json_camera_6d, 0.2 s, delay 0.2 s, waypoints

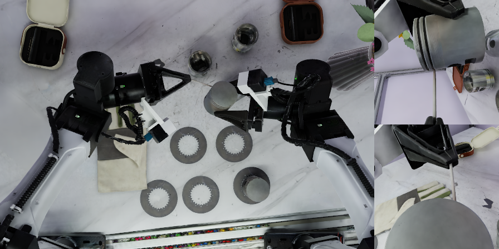R 77 -51 708, -96 -11 26, 19 -92 34, 57. L -7 -91 672, 95 -20 25, -23 11 97, 2. Camera 865, 2 -5 -100
{"right": {"position": [0.077, -0.051, 0.708], "rotation": [-0.202, -0.375, -0.905, 0.193, -0.921, 0.339], "gripper": 0.057}, "left": {"position": [-0.007, -0.091, 0.672], "rotation": [0.219, 0.974, -0.059, -0.230, 0.111, 0.967], "gripper": 0.002}}

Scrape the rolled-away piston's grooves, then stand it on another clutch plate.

{"right": {"position": [0.078, -0.050, 0.712], "rotation": [-0.205, -0.402, -0.892, 0.214, -0.908, 0.360], "gripper": 0.017}, "left": {"position": [-0.013, -0.093, 0.667], "rotation": [0.329, 0.918, -0.222, -0.168, 0.289, 0.943], "gripper": 0.000}}
